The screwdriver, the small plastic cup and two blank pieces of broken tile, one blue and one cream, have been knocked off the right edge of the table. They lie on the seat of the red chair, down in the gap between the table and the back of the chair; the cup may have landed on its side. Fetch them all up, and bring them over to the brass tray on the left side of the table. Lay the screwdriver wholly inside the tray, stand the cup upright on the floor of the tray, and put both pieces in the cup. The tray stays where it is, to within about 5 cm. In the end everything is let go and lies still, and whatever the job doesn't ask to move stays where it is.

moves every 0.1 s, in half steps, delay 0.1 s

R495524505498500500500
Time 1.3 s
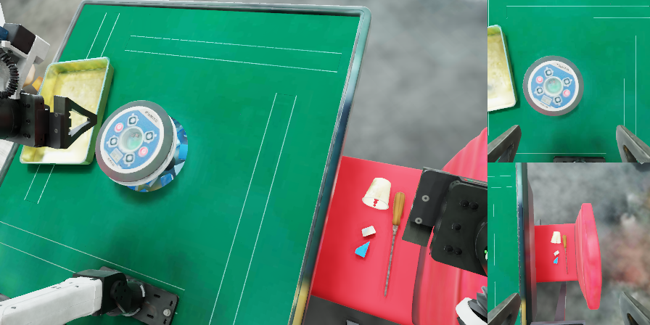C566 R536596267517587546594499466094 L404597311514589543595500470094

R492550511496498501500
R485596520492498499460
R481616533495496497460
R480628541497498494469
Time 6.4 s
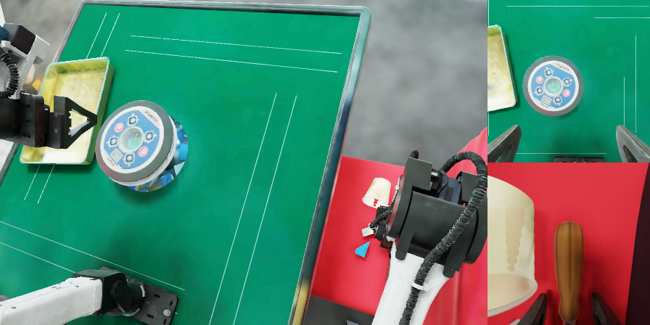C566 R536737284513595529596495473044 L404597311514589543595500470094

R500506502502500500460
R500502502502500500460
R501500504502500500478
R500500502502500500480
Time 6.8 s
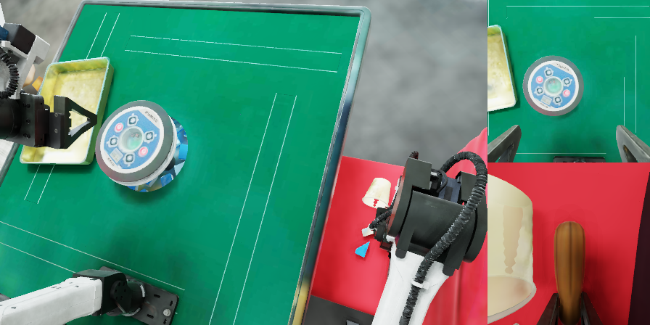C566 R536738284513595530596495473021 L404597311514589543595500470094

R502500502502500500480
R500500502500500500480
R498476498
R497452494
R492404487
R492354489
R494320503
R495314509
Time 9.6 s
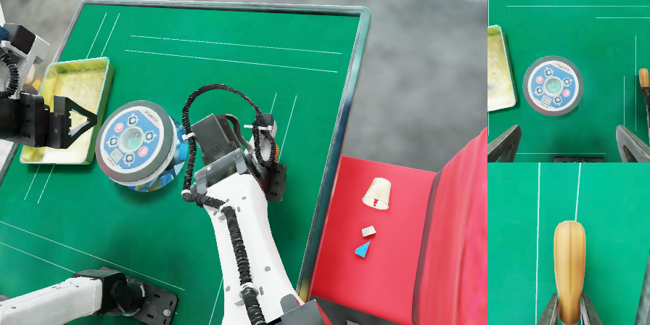C566 R469661296505596529597502477021 L404597311514589543595500470094

R510534502507512493490
R507518507509510495490
R507508505509508495490
R509506503507508493490
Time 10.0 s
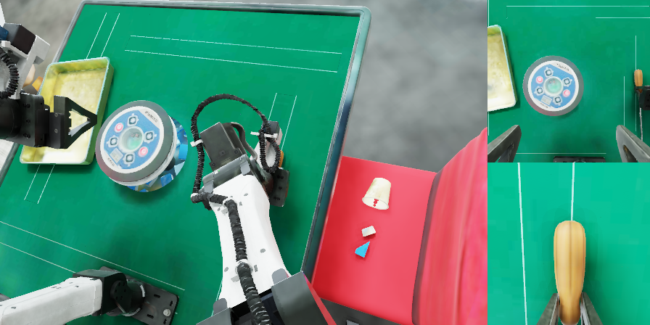C566 R469668296506596529596502473021 L404597311514589543595500470094

R510504500505508491490
R510502499505506491490
R512500496503506491490
R511500494503506491490
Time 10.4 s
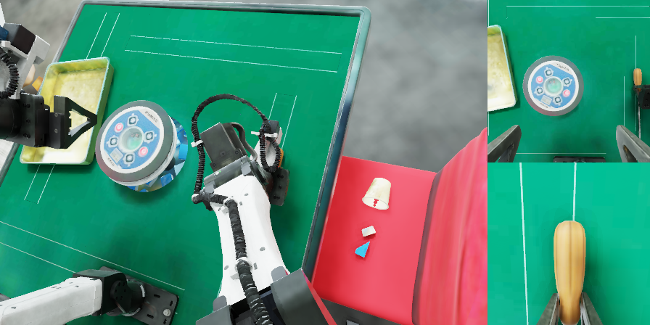C566 R469668297506595530596502473021 L404597311514589543595500470094

R511500494503506491490
R511500494503506491490
R511500494503506491490
R511500494503506491490
R509500495501506494490
R507500495501504494490
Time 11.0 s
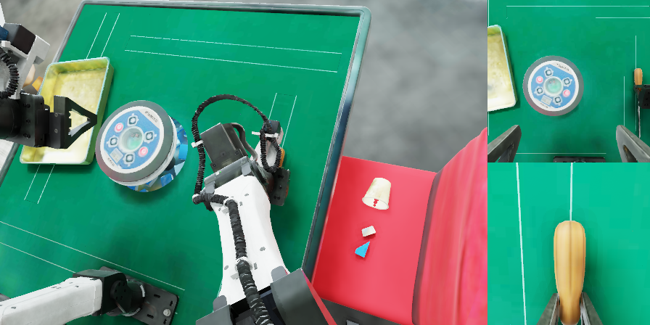C566 R469668297507595531596502472021 L404597311514589543595500470094

R507500495501504494490
R507500495501504494490
R507500495501504494490
R507500495501504494490
R507500495501504496490
R505500493
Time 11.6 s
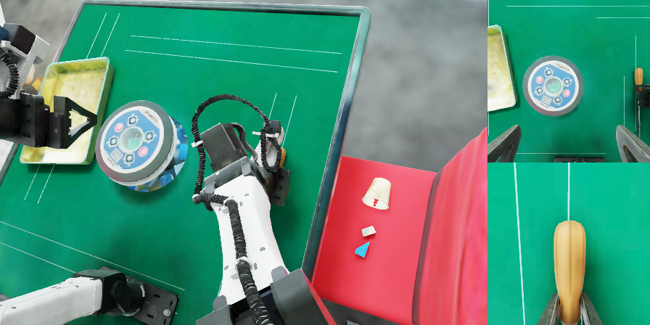C566 R470668297509595531596501471021 L404597311514589543595500470094

R503500493
R501500494
R501500494
R501500496
R501500494
R501500494
R501500494
R501500496
R501500494
R501500496500500498526
R501500496500500498526
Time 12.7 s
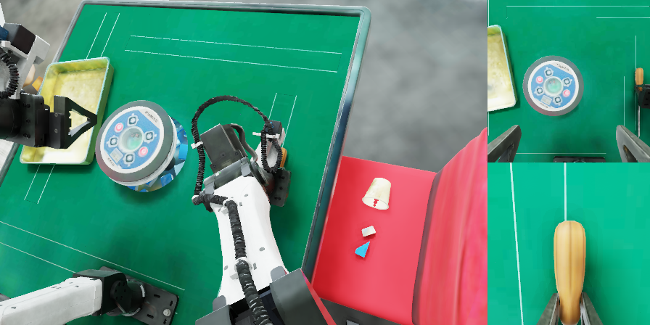C566 R470668297510594531595500470023 L404597311514589543595500470094

R501498496500500498521
R499498496
R499498496
R499498496
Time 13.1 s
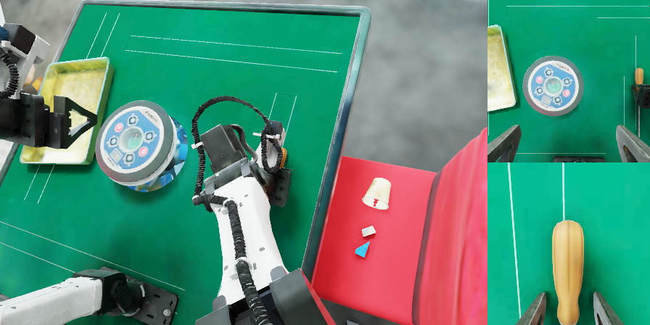C566 R471668297510594531595500470045 L404597311514589543595500470094

R499476496 L519514495
R501452496 L541528490502500500500
R537422488508502497500 L578556480506498499460
R569392486516502496500 L600568477512494498460
R614398479527504492500 L612574481518488495475
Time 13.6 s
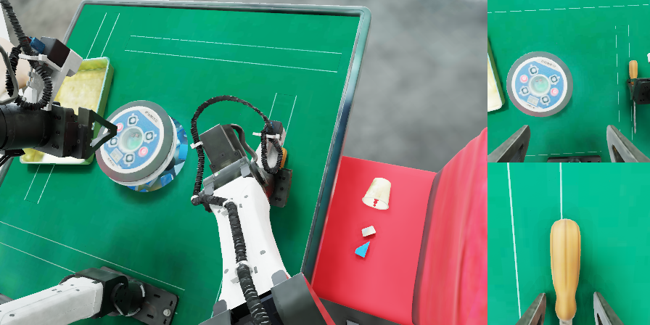C566 R472663296510593534595501469045 L417607305517591538593499462055

R655432471530504487500 L616574493521482493495
R673472464530504481500 L617574501523476492500
R665482479536500483500 L622572502525474490500
R654480499544496483540 L624574504525474488500
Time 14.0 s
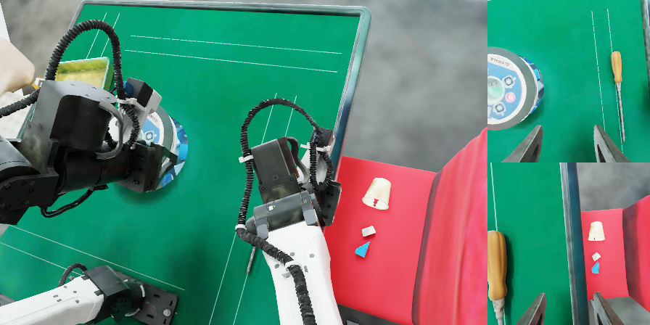C566 R496659288518590541593499462045 L435621298517590540591501459051

R649476512550494482540 L628582507523474489500
R623512524548490485524 L626590507521474489500
R600546532545486487505 L626590505523476489500
R555580544537482490500 L602596517520478487500
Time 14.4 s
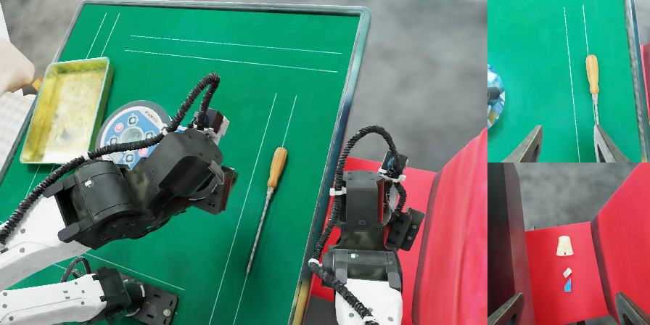C566 R523667281529581551589496455089 L459639293516588545592503462051

R529600556533480493500 L579602529520480487500
R508602570534480495500 L546590540516482487500
R508594578538484494500 L529572544515486490500
R497586585542488494500 L520534537515488490500
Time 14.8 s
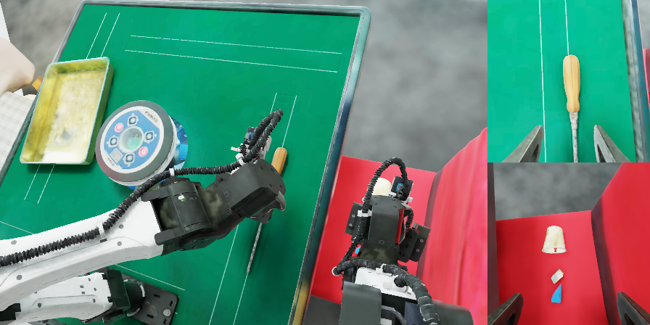C566 R526692278527583549591495459089 L467654294515586548594503465051

R487586589542490494500 L512510528513490490500
R487572605542492494500 L502500524511490494500
R489560617542494494500 L493502519508490499500
R504536607538498494500 L488506516506492501500
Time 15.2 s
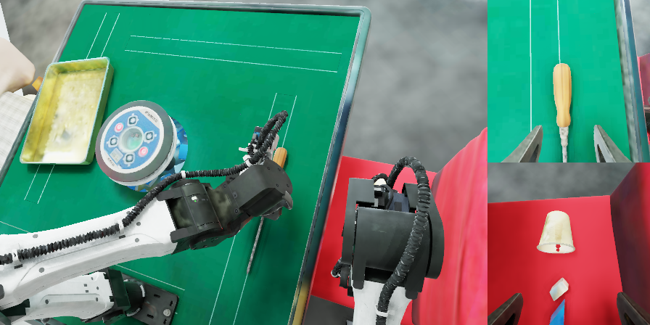C566 R523715282525581553592496462089 L471656296519584551594499466051

R513528585530500498500 L486506516506492501500
R512508555522500499500 L486506516506492501500
R508496537516500500500 L486506514505492503500
R502486526514500500500 L486506514505492503500
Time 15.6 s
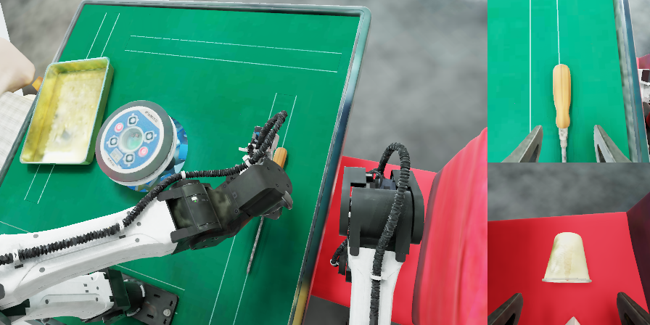C566 R524722292526575560593498463089 L471657296520584551594499466051

R501486522512500500500 L486504514505492503500
R503488520510500500500 L486504514505492503500
R503490520510500500500 L486506514505492503500
R503490518508500501500 L486504514505492503500
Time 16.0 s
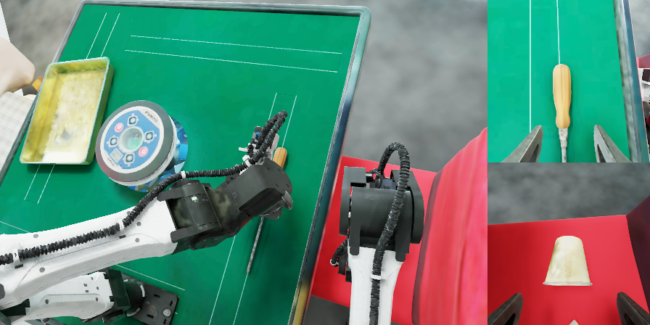C566 R524722292526574562593498462089 L471657296520584551594499466051

R503490518508500501500 L486504514505492503500
R503490518508500499500 L486506514505492503500
R503490518508500499500 L486506514505492503500
R505490518508500501500 L486504514505492503500
R505492518508500501500 L486504514505492503500
R503490518508498501500 L486504514505492503500
R501492518508498501500 L486504514505492503500
R501490518508498501500 L486504514505492503500
R501490518508498501500 L488506512505492503500
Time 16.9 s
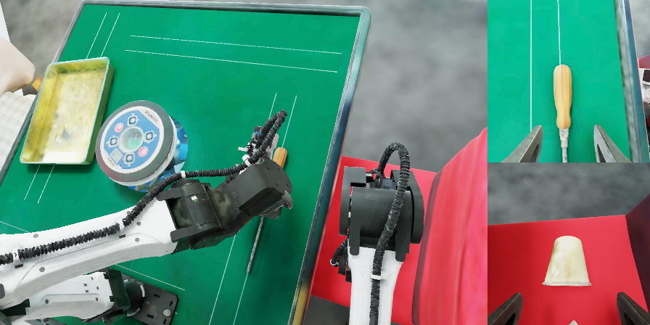C566 R524722292527574561592498462089 L471656296519584551594499467051

R501490518508498501500 L491506509504494501500
R501492518508498501500 L495506505
R501490518508498501500 L496506503
R499492518508498501500 L496506503
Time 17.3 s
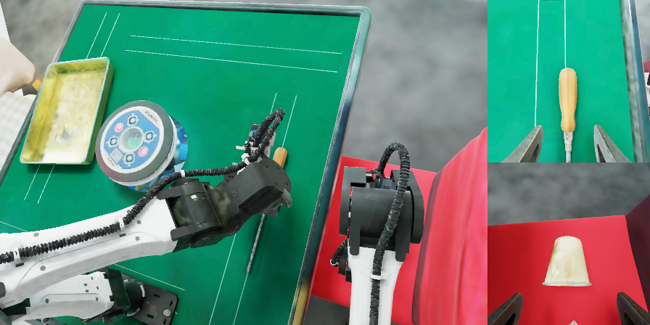C566 R524721292527574562592498462089 L470656298518583553595500469051

R498492516508498501500 L496506503
R500492516508498501500 L496506501
R500492516508498501500 L498506502
R500494516506498501500 L498506500
R498494514506498501500 L498506502
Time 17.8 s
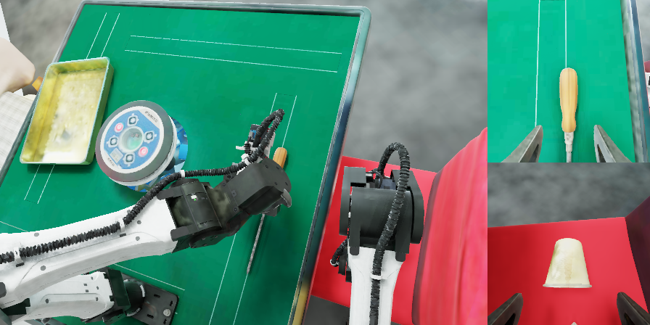C566 R524721293527573562592499462089 L470657298517583553595500469051

R498496514506498501500 L498506500
R502512528506500501500 L501518506
R507530544506502501500 L504530512
R512546551 L507544517
R514556542 L507550521
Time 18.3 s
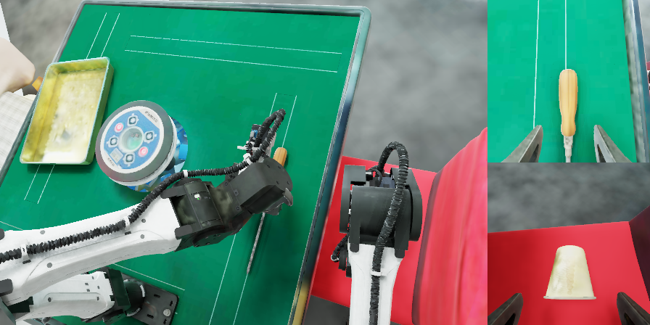C566 R525723297527571564592499462089 L470659299517583553595500470051

R516560526 L511544521
R515564518494502501500 L513538518
R513550506492502501500 L514528512
R510538499494500501500 L511522506
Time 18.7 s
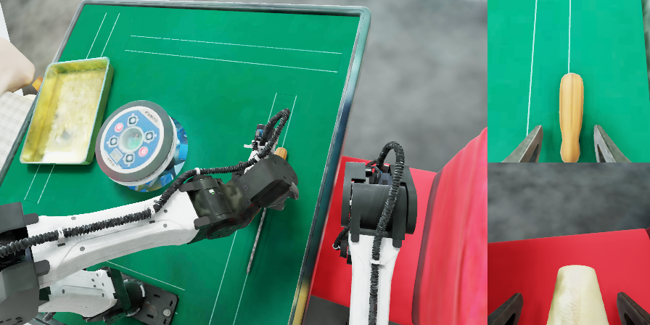C566 R526731304528570566592500461089 L470666302515583554596500472051

R507526493494500501500 L508518501
R507524493 L506518499
R507516495496500501495 L502514500498506502495
R508512497496500501495 L502512498498506502495
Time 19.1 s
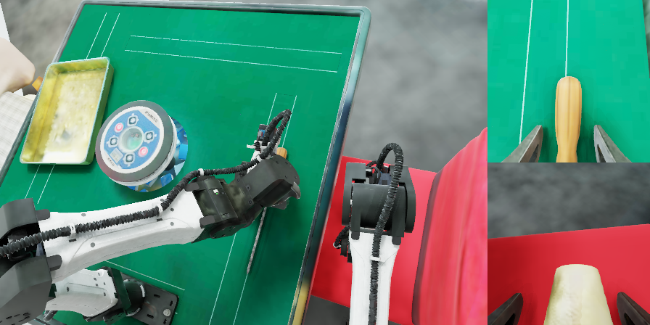C566 R526734304528571565592500461088 L471667302516582554596499472050

R508510497496500501490 L502510498498506502490
R508510497496500501490 L502510498498506502490
R508510497496500501490 L501510496498506502490
R508510497496500501490 L501510496498506502490
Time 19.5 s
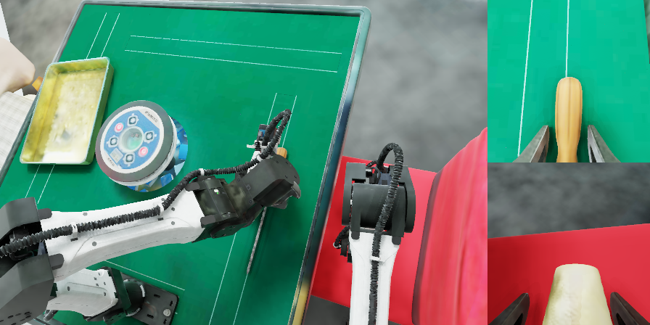C566 R527735304528571565592500461073 L471668303516582555596499472036

R506510497496500503490 L501510496498506502490
R501508496496498503490 L501510496498506502490
R497506496498498502490 L501510496498506502490
R493504497498496500490 L501508496498506502490
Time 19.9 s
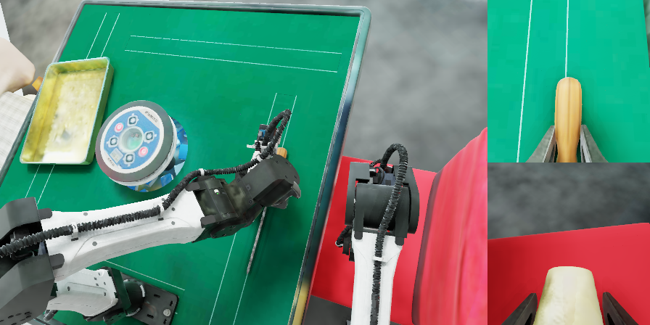C566 R528735304529571564591500460061 L471668303517582555596499472023

R493504497498496500490 L501508496498504502490
R493504497498496500495 L499506496498502502495
R493504497498496502495 L499506496498502502495
R488482488498496502495 L499484496498502502495
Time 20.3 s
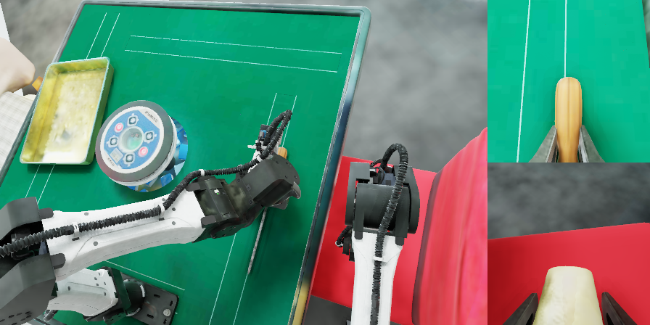C566 R528735304529571564591500460060 L471668303517582555596500471021

R483458478498496500505 L499460496498502502505
R474410461 L484416504498498502500
R467362458 L467370511498496500500
R488316488514498498500 L442338529500490498500
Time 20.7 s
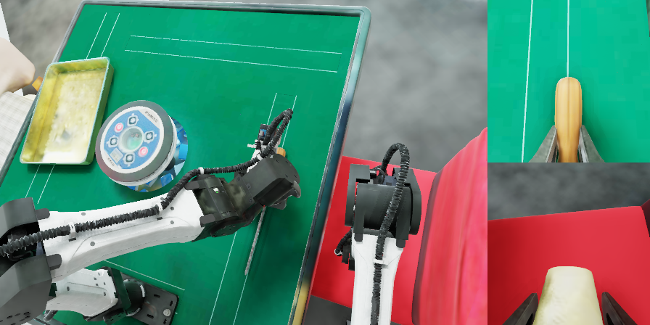C566 R526732294528576559592498460060 L470666303514583554596502471021

R506300513518498497500 L421328540501486496500
R515302520516500498500 L387366545498484500500
R510312511508498501500 L365404544495484505500
R501328496 L353442544493486507500
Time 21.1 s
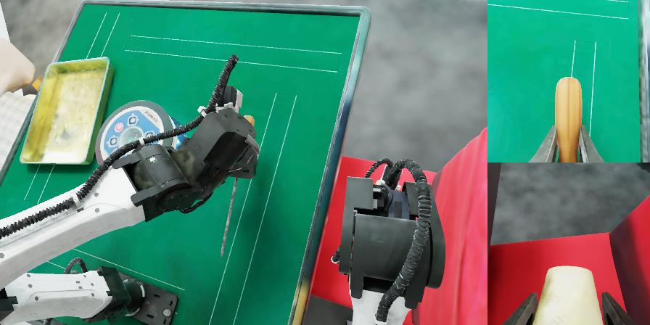C566 R527700295529570565591500459060 L457643313512581558598498482021

R494342485490496501500 L355458546494488503500
R486354474484492502500 L359472545496492501500
R483360470478492503500 L361482543496494501500
R466372475468474491500 L369484546498496500500
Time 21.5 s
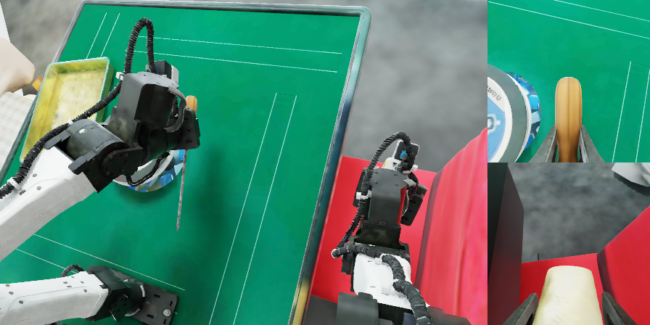C566 R528670297530567568591501459060 L431639324501583556600501497021

R448382477458456478500 L376480551502498498500
R431424472447440468500 L381476556503498495500
R419454470439430461500 L382474566507498493500
R422478467439426455500 L386472576509500495500
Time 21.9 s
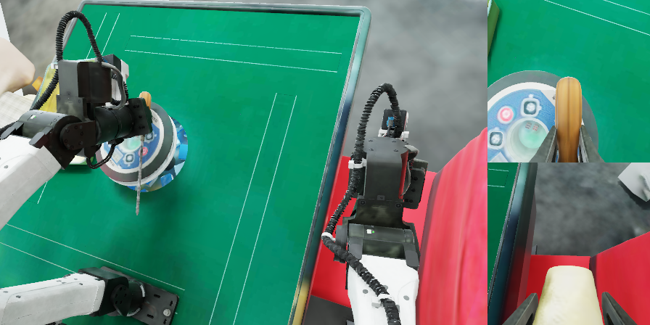C566 R523651298525573564596487476060 L405641331493585552600503508021

R429482468442426452500 L388466590513500494500
R435488473446424449500 L387458596516500496500
R438496477448424449500 L385454598518498495500
R440500479448424449500 L383456598516496496500
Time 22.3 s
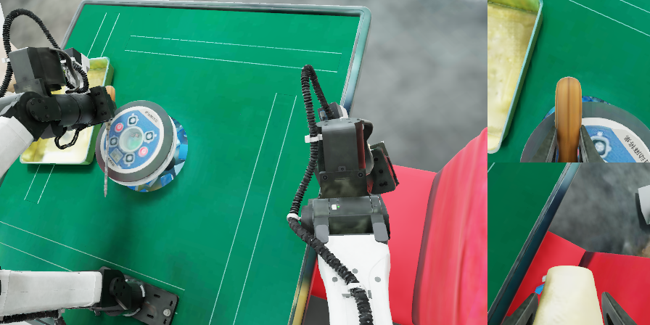C566 R511648296521583551592466518060 L381642341489586549598503517021

R441496483450426449500 L381460595516496498500
R441492485452426449500 L378466593514496498500
R443492482452426449500 L378474587512494498500
R446492480452426449500 L379492585512494496500
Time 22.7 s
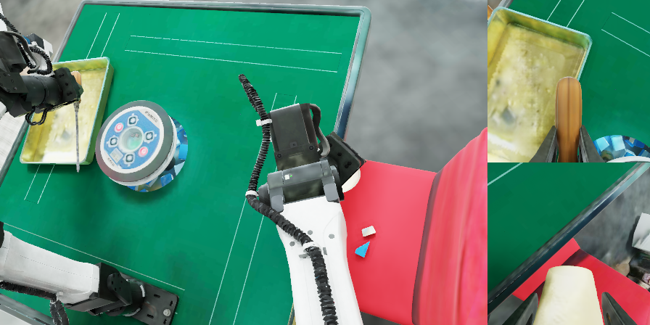C566 R499648297524589538565456562060 L355641357483584551596502527021

R448492479450426449500 L384510578508492497500
R450490479450424449500 L409536568505496495500
R450490479450424449500 L433552563505498495500
R452492475448424447500 L465546552505504495500
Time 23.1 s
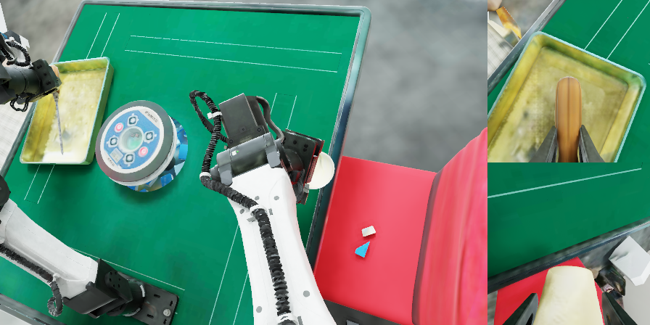C566 R488648298532590529527462588060 L336651366480585549594502535021

R454492475447424445500 L481532551510506499500
R454496475447424445500 L491494548516506502500
R456498474447426445500 L494468543518506501500
R470522474454438452500 L496456539518506501500
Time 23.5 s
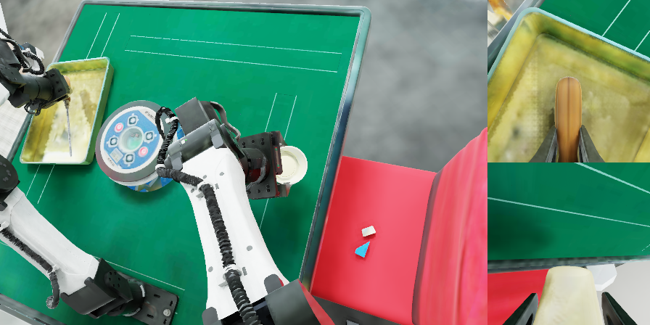C566 R478650298542588524486480597060 L334660368481587546594502534021

R484542474462450459500 L497458535518506501500
R502550473471468470500 L499464533516506502500
R509548476481480479500 L500466528514504500500
R509536480488488486500 L500466526514504500500
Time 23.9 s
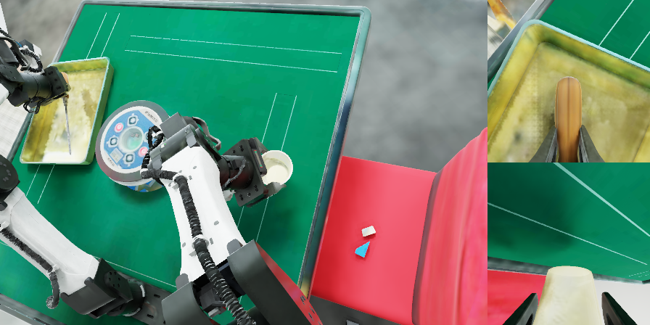C566 R475657297549585520468495595060 L334659369481586548594502534021

R504524487495490491500 L502468526514504500500
R501516492497492492500 L502468526514504500500
R500512490497494492500 L502468526512504500500
R500508488495494493500 L502468524512504498500
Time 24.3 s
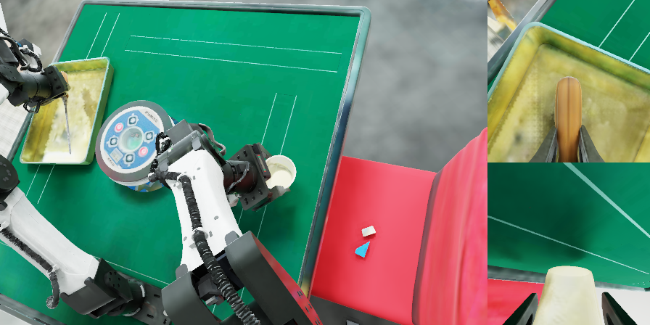C566 R475660297550584520466498594060 L333659369481585548594502534021

R502508488495494493500 L502470524512504498500
R502506486495494493500 L502470524512504498500
R502506486495494493500 L502470524512504498500
R504504485495494493500 L502470524512504498500
